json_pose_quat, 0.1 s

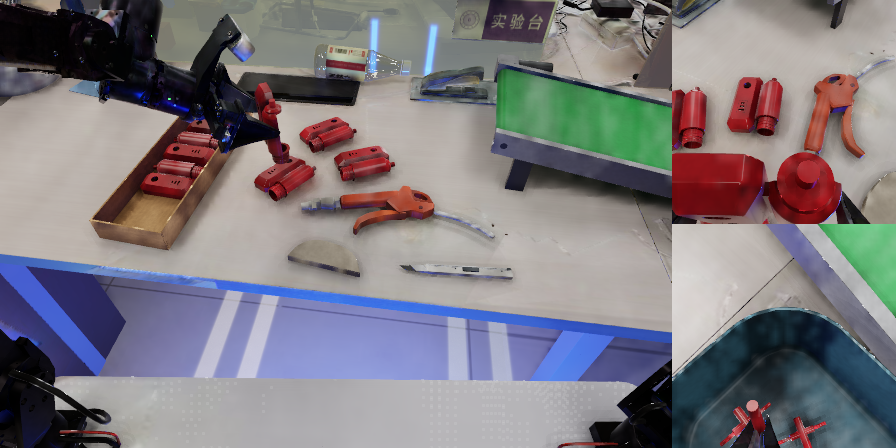R 237 -528 90, 46 34 -82, 61 -79 1, 4. L 365 100 159, 33 -78 -53, -92 -39 0, 68. Camera -143 -15 491, 69 3 -73, 2 -100 -2
{"right": {"position": [0.237, -0.528, 0.090], "rotation": [0.090, -0.903, -0.310, -0.284], "gripper": 0.004}, "left": {"position": [0.365, 0.100, 0.159], "rotation": [0.269, 0.730, -0.484, 0.401], "gripper": 0.068}}

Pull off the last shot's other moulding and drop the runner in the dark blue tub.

{"right": {"rotation": [0.091, -0.903, -0.310, -0.285], "gripper": 0.000}, "left": {"position": [0.365, 0.100, 0.161], "rotation": [0.268, 0.726, -0.485, 0.407], "gripper": 0.027}}
